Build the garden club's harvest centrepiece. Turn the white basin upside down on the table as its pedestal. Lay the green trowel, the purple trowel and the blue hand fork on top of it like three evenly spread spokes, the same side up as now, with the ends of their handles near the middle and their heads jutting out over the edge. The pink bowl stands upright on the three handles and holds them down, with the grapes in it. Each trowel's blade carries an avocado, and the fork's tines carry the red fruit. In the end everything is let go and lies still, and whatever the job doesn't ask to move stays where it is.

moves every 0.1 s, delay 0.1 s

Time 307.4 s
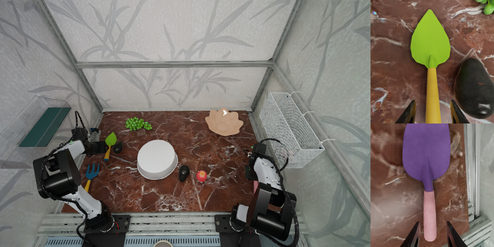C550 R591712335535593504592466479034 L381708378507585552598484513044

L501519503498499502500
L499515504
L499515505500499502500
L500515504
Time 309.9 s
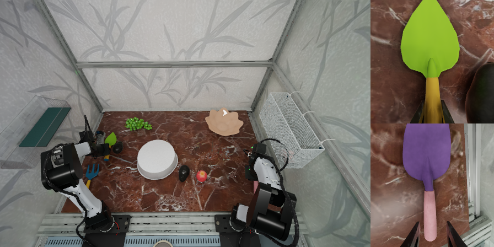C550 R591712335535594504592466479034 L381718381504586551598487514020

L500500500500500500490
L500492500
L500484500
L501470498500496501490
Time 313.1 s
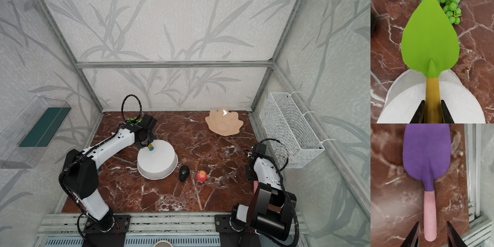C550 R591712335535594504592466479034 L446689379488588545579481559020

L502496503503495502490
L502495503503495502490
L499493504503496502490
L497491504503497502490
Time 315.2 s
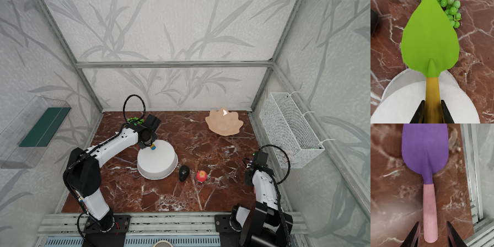C550 R591714331539591518591466477034 L448688380483587546576481563020

R507513516509495497500 L500515500501500500490
R507512516506496498500 L500519499
R507511514505497498500 L499519499
R506508513504498498500 L500515501
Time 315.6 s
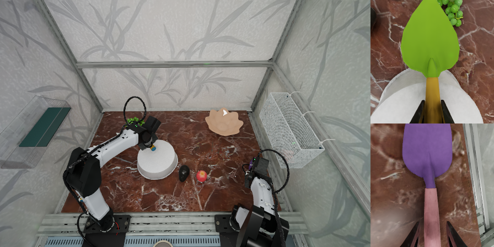C550 R591718332539588525591466478034 L448691380483587546576481563020

R505508511504499498500 L500513502
R505508510503499499500 L500514501
R504509508503499499500 L499516500
R504508507 L499516499
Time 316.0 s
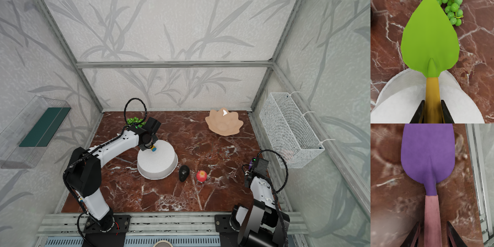C550 R592720333540588527591466478034 L448693380484587547575480562020

R503505507503499499500 L499514499
R503503507 L499511499
R502502506 L499509500
R502503504 L498509499
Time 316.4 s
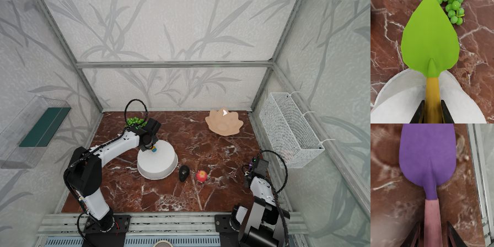C550 R593722334540587528591466478034 L448694380484586548575480562020

R501503503 L499508499
R501503503 L499506499
R500502503
R500502502
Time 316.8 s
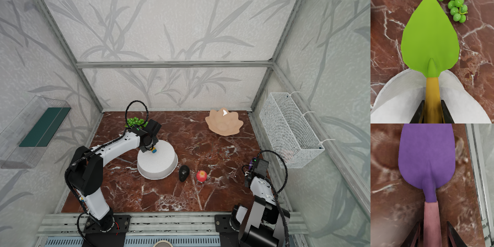C550 R593722335540587529591465477034 L448697380483587547575481563020

R499502500
R499502499
R498502498
R498502498
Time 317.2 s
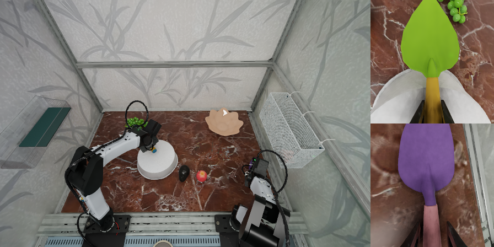C550 R594722336541586530591465477034 L448697380483587547575480563020

R498502498
R499502498
R499502497
R499502498
R499502498499500500476 L500500499500500500536
R499502498499500500476 L500500499500500500536
R500500499499500500488 L500500499500500500524
R500500499499500500490 L498503494
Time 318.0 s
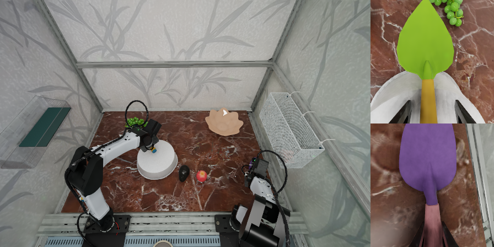C550 R593722335540587530591466477021 L448696382484585549575478562054

R500500499499500500490 L498503494
R500500499499500500490 L498503494
R500492499 L498503495
R500485499 L498503495
R496475499499496500490 L498503495
R495465503500493499490 L499502495
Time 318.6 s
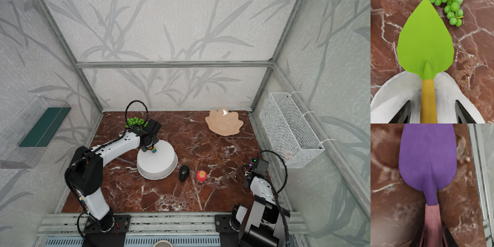C550 R593722334539588528592466478021 L448696382484585549575478562055

R490458509502486499490 L499502496
R486457515503480499490 L499502496
R477462515502476500490 L500502497
R472466514502473500490 L500502498
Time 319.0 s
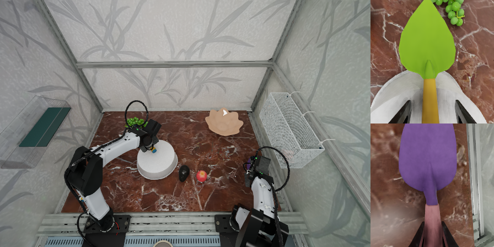C550 R589714333535589530594466491021 L448696381483586549575479562055

R467469514502472500490 L500502498
R466469515503473500490 L500502499
R463469516503473501490 L501502498
R462469516504473501490 L501502499
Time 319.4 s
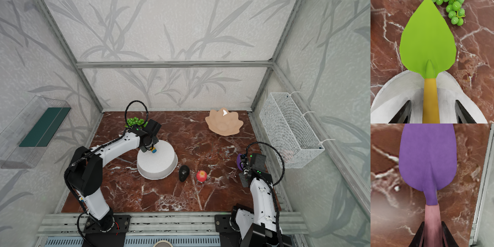C550 R578709334524590535593468518021 L448696381483586549575479563055

R460470515505474501490 L501502499
R459471515505474502490 L500502499
R458472515505475502490 L500502499
R458472515505475503490
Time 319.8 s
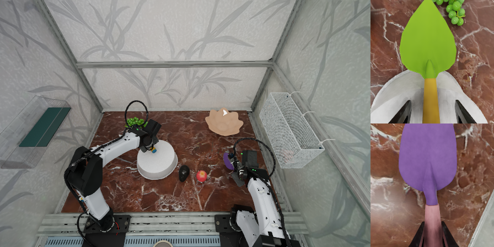C550 R564704335512592538585470544021 L448696381483586549575479563055

R457473515505476503490 L501495498
R456474514505476503490 L501488497
R455475514506476504490 L498475493500502499500
R455475514506477504490 L496461492501504499500
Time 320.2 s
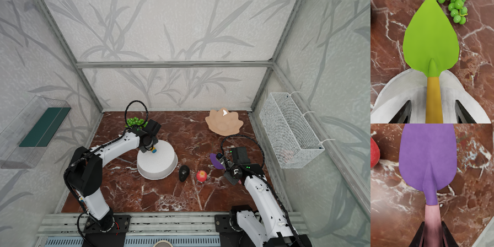C550 R551701336500592538570472566021 L447696379482587546576482563055

R455475515506477505490 L491451490505507498500
R454474515506477505490 L487443493509510497500
R466476514506484505490 L490450500511508497500
R464476513506484505490 L483463498510508498500
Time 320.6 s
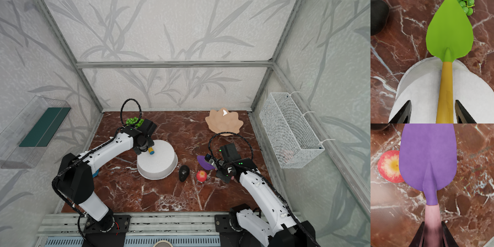C550 R539698336490593536553475581021 L443688371485589542579485559055

R460475513506482505490 L479476494509509499500
R452474514506478506490 L474483489508510500500
R450473514506477507490 L473479491511510499500
R449474513506477507490 L476479494512511499500
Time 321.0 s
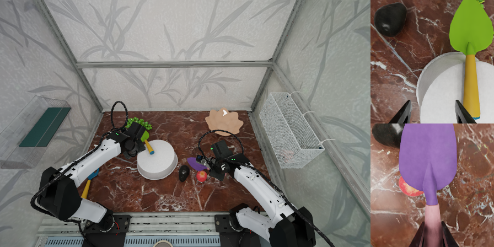C550 R529696336483593531536476590021 L434687362487590541583488554055

R447473513507477507490 L476482495512511499500
R446473514507476508490 L477485497512511500500
R446473514507476508490 L477486499513510500500
R445473513507476509490 L476487499514510501500
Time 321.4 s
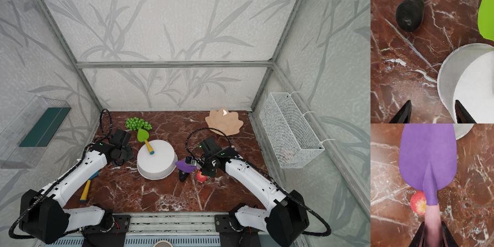C550 R516694336475594525515478596021 L423689352489591540587489548055

R444474512507476509490 L476487500514510501500
R444474511506476509490 L475487500515510502500
R444474510506476509490 L475488501515511502500
R443474509506475510490 L474489500515511503500
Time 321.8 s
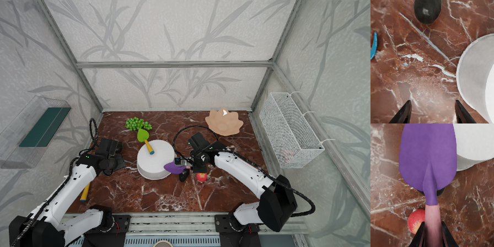C550 R503692337468593518492478597021 L414692343491591541590489543055

R444475507506475510490 L474490501514511504500
R444476506505474510490 L473490501514512506500
R444477505505474509490 L472492501514512507500
R444478503504473509490 L471493499514512508500
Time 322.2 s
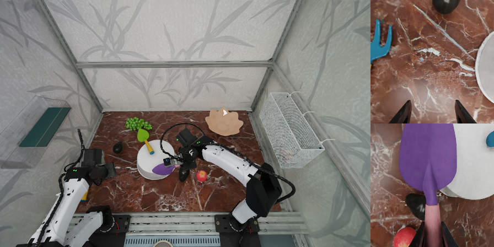C550 R489690339462592511470476593021 L404696335493590543591488539055

R446479501504473509490 L470494499513513509500
R448481499503473508490 L468494500513514510496
R449482498503472508490 L467495500512515510500
R449484497503471508490 L465497500512516511500
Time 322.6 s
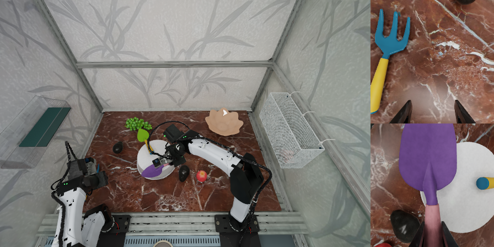C550 R475689340458591503449474582021 L395701327493589545592489537052

R451486496502471508490 L463496501512517513500
R455489494502471508490 L461497503511518514500
R461491493501472508490 L460496507510518514500
R471490492501478507490 L464491512510517515500
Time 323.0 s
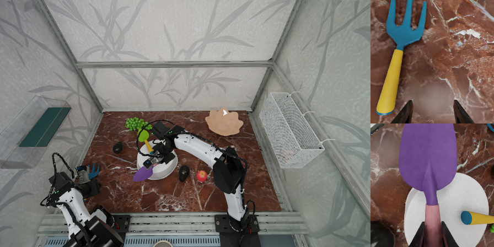C550 R463690341456589492430471565021 L387706320496589546594487532051

R477491492500481507490 L463489515509516516500
R480491492500483506490 L462488516509514517500
R480491493500484507490 L460488515508511516500
R482491494500486506490 L458486515508509516500
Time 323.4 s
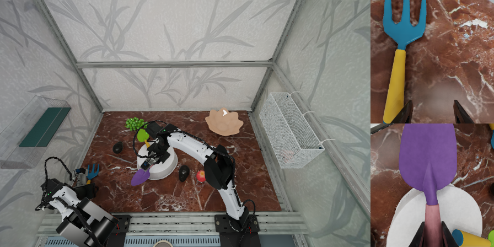C550 R458692341456589485420470552021 L384710318502589546597486522051

R486490493500489506490 L460482516508508517500
R487489494500491506490 L460481517508507517500
R488489494499491506490 L462481517508506517500
R486490495499491506490 L462484516507505515500
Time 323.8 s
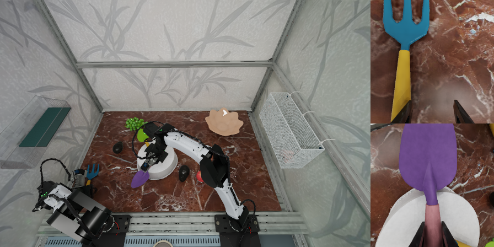C550 R456694341457589482416469544021 L381712318504589546598487517051

R486491495499492506490 L462485515506505515500
R488491494499492505490 L462485515506505515500
R489489493499494505490 L464483515507504515500
R490487494499495505490 L466482515507503515500
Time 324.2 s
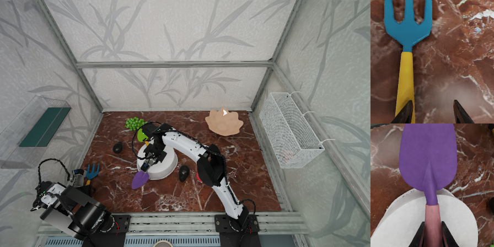C550 R454695341458588479414468539021 L379713318506589545598487513051

R491486494499497505490 L468481515507502515500
R491486495499497505490 L468481515507502514500
R491487495499498505490 L469481514507502514500
R491487495499498505490 L469481514507502514500
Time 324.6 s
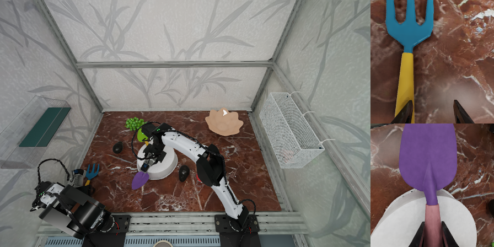C550 R454695341458588478413468537021 L378713318505589546599488512051

R493489496499498505490 L473484513506501512500
R496492497499499503490 L482490509504501509500
R498495499 L490495505503500505500
R499497500 L495498503502500503500
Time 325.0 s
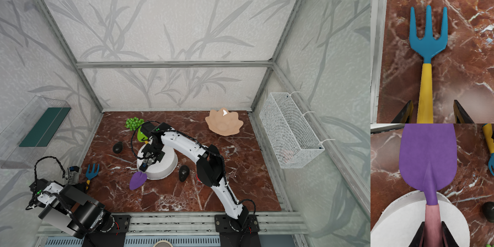C550 R452693340456587477413465536021 L371709321497587549599497511051

L498499502
hold
hold
L502500499
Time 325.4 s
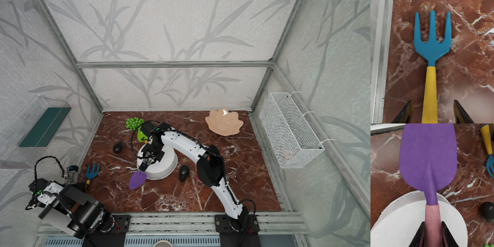C550 R452692340455586477414465536021 L370709322495586551599499511051

L502500499
L502501499
L502502499
L502502499
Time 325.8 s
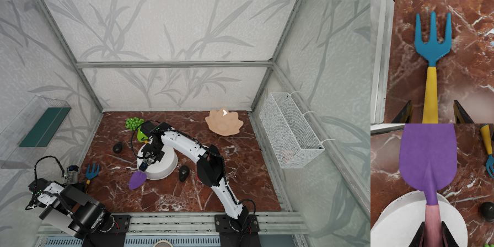C550 R452692340455586477414465536021 L370708322495586551599500511051

L502502499
L502502499
L501506500499501498500
L500510501
R500506500 L499516502499502497500
R499511500500500499490 L497518504500503498500
R499511500 L498514503500503499500
R498512500 L498512504501503500500
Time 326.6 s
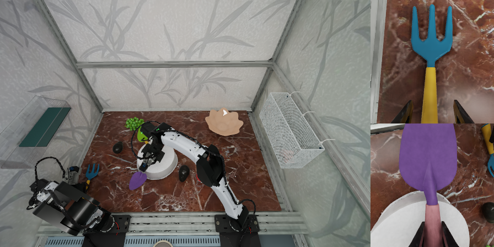C550 R452693340455586476414465536021 L370712322499587550599496510051

R498513501501500498490 L497510504501503501500
R499515501 L498511504501503500500
R499515501 L500511503
R499517502 L500511504
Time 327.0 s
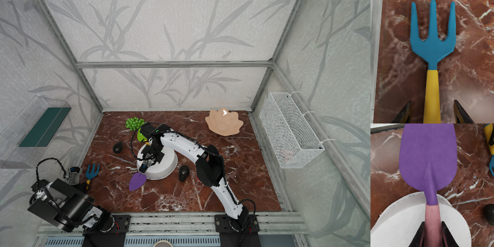C550 R451695339455586476413465535021 L369715323500586550599495509051

R500517503 L501511504
R500516503 L501512504
R500514503 L501508503
R501512503 L501506502
